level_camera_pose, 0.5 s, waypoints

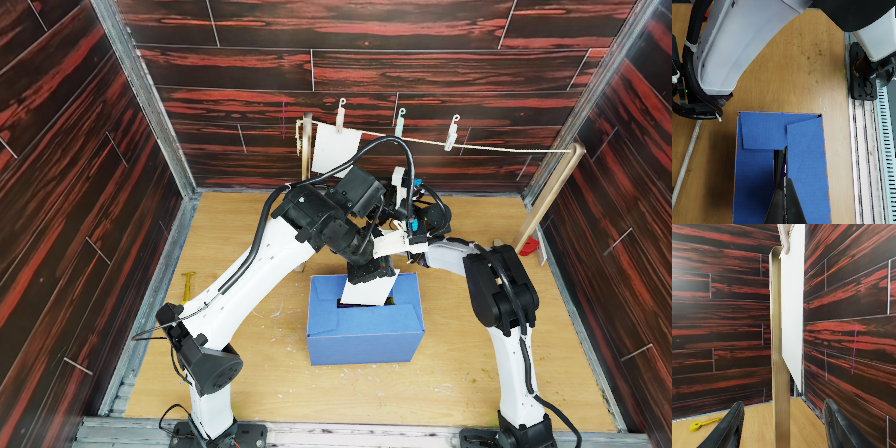R 58 603 595, -87 -38 31, 32 3 95, 59. L 99 572 343, 62 79 0, 2 -1 -100, 1. Camera 893, 0 78 63, 100 0 0
R515651399413462531532503595059 L525643336562579500502499400001

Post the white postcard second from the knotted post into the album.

R514651398413462531532503595060 L524645336563577504502504400000
